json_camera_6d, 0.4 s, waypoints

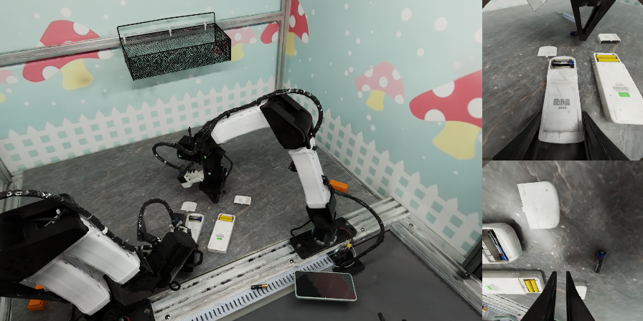R -83 121 1004, 3 79 62, 22 -61 76, 12. L -160 246 887, 13 -8 99, 99 11 -12, 52. Camera 759, -1 -78 -63
{"right": {"position": [-0.083, 0.121, 1.004], "rotation": [-0.976, -0.112, 0.187, 0.216, -0.607, 0.765], "gripper": 0.012}, "left": {"position": [-0.160, 0.246, 0.887], "rotation": [0.096, -0.991, -0.090, 0.987, 0.107, -0.123], "gripper": 0.052}}

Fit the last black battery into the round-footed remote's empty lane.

{"right": {"position": [-0.061, 0.069, 1.040], "rotation": [-0.975, -0.219, 0.034, 0.166, -0.619, 0.768], "gripper": 0.019}, "left": {"position": [-0.160, 0.246, 0.887], "rotation": [0.098, -0.991, -0.090, 0.987, 0.109, -0.122], "gripper": 0.012}}
